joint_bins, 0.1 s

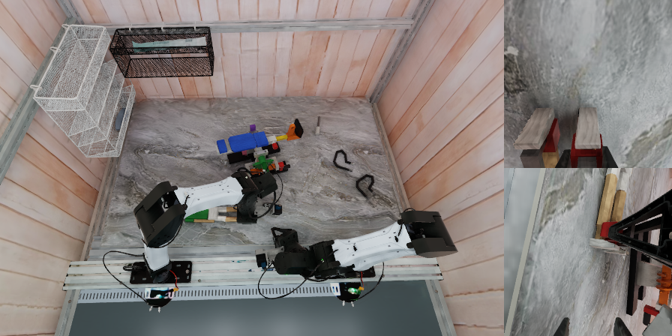R joints 95 59 17 -13 46 -34, 101 -79 64, 67 46 -57, 58 16 80, 33. L joints -59 107 75 -57 1 34, 174 10 43, 0 -3 -100, -100 6 0, 22. Camera -148 -5 966, 49 0 -87, -2 -100 -1

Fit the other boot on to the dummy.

128 128 128 128 128 128 93 127 125 133 120 127 126 0
